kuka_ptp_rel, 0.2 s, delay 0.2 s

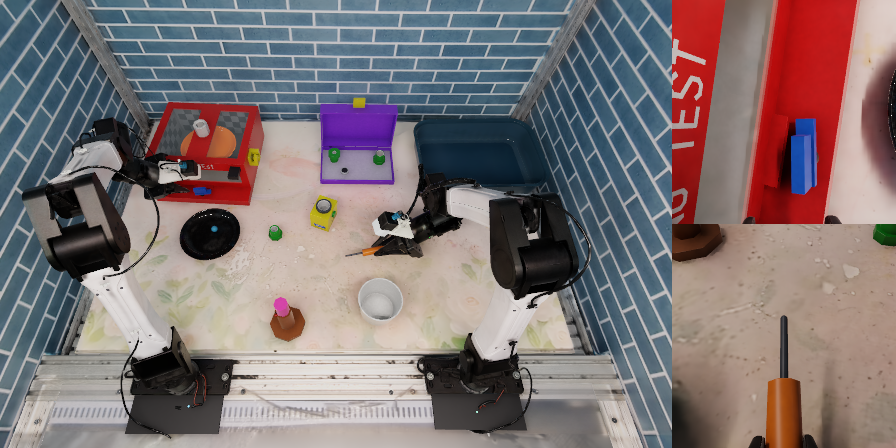R joints 10 107 61 -47 -56 -94, 273 -119 63, -17 81 -56, 98 21 0, 15. L joints 20 119 93 -50 32 105, 450 371 83, 36 -43 -83, -93 -9 -36, 31. Camera -118 -8 833, 51 -1 -86, -1 -100 1

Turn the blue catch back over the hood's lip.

R: GRIP(0.0)
L: PTP_REL {A1 -0.38, A2 0.47, A3 -0.48, A4 1.23, A5 -0.12, A6 -0.56}
L: GRIP(30.3)
